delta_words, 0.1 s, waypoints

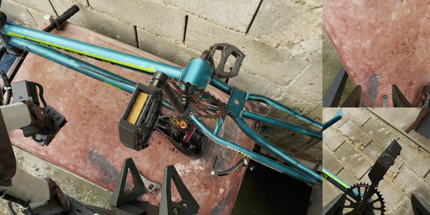R -21 500 77, -11 -43 90, 70 -68 -24, 94. L -323 936 267, 6 99 15, 61 -15 78, 44. Camera 1075, 0 94 34, 100 0 0

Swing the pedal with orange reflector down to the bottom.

R left 9 up 24 away 2 tipaway 6 ccw 3 tipright 1 open 1 L left 6 up 10 away 9 tipaway 1 cw 6 tipright 1 open 1
